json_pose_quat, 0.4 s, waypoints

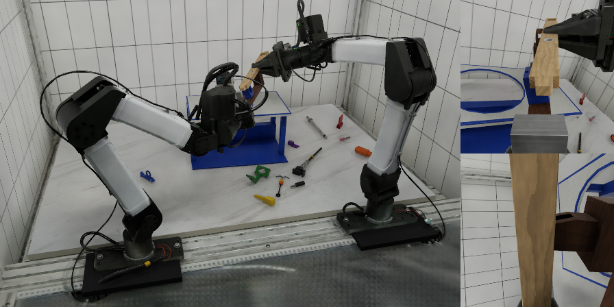R 379 -77 310, 51 80 -33, -7 -34 -94, 12. L 226 10 263, 88 -47 -2, -45 -86 26, 24. Camera -759 259 685, 85 -19 -49, -22 -98 0
{"right": {"position": [0.379, -0.077, 0.310], "rotation": [0.546, -0.794, 0.178, -0.198], "gripper": 0.012}, "left": {"position": [0.226, 0.010, 0.263], "rotation": [0.257, 0.708, -0.079, 0.653], "gripper": 0.024}}

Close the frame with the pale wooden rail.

{"right": {"position": [0.366, -0.063, 0.325], "rotation": [0.572, -0.780, 0.144, -0.207], "gripper": 0.000}, "left": {"position": [0.222, 0.004, 0.266], "rotation": [0.270, 0.703, -0.090, 0.652], "gripper": 0.000}}
